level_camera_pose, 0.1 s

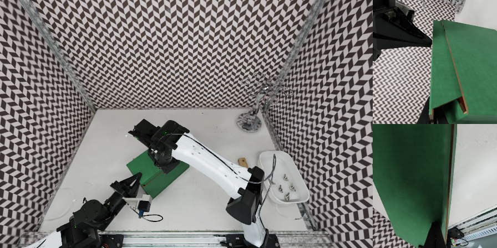R -94 583 282, -17 97 18, 66 25 -71, 0. L -184 603 242, 52 5 86, 12 98 -13, 4. Camera 797, -1 77 64, 100 1 0
R476646321483597518566525429000 L454651310552505586512598487004

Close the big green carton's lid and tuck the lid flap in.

R477649322484597517567523429000 L454651311551505586511599487000
